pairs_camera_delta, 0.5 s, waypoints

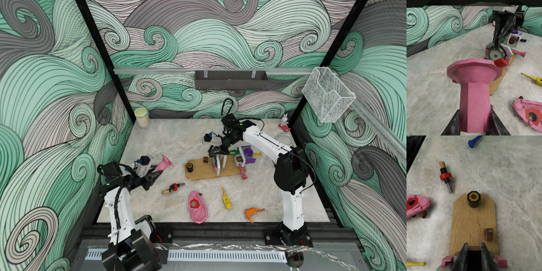R 36 88 846, -71 53 47, -14 -75 64, 16. L -203 154 745, 67 -27 69, 70 54 -47, 35. Camera 861, 0 -65 -76

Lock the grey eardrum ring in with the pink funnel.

R: position x=+13 y=+1 z=+3 rotation rx=+0.2 ry=+0.5 rz=-0.3 grip=-16 | L: position x=+0 y=+0 z=+0 rotation rx=+0.0 ry=+0.1 rz=+0.0 grip=-35
